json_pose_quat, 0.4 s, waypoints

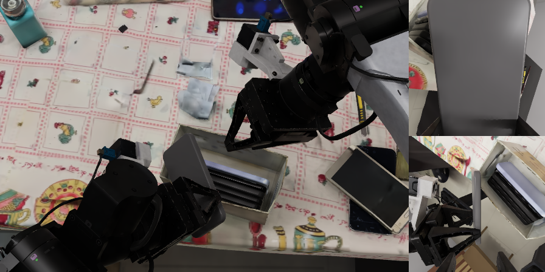R 231 -16 228, -24 59 -78, 25 -73 -63, 41. L 165 47 143, 38 -59 -71, 29 -65 70, 66. Camera 2 -2 861, 35 5 -94, 2 -100 -5
{"right": {"position": [0.231, -0.016, 0.228], "rotation": [0.327, -0.928, -0.160, 0.071], "gripper": 0.041}, "left": {"position": [0.165, 0.047, 0.143], "rotation": [0.358, 0.900, 0.214, 0.127], "gripper": 0.066}}

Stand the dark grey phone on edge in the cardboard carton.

{"right": {"position": [0.228, -0.015, 0.231], "rotation": [0.332, -0.928, -0.158, 0.064], "gripper": 0.042}, "left": {"position": [0.171, 0.039, 0.164], "rotation": [0.394, 0.885, 0.198, 0.148], "gripper": 0.025}}
